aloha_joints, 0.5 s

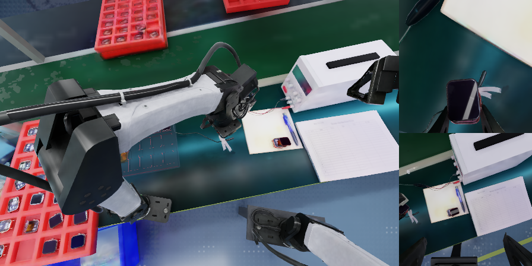R joints -13 77 100 -85 -5 -11, 272 -277 297, 47 -1 -88, -1 -100 1, 92. L joints -40 106 77 -53 1 8, 282 -9 55, 10 -11 -99, -74 -67 0, 36. Camera 57 3 547, 37 12 -92, 15 -99 -7
[-0.694, 1.848, 1.346, -0.933, 0.025, 0.138, 0.39, -0.228, 1.350, 1.741, -1.492, -0.091, -0.193, 1.00]

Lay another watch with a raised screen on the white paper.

[-0.928, 2.155, 1.797, -1.069, 0.071, 0.370, 0.28, -0.228, 1.350, 1.741, -1.492, -0.091, -0.193, 1.00]
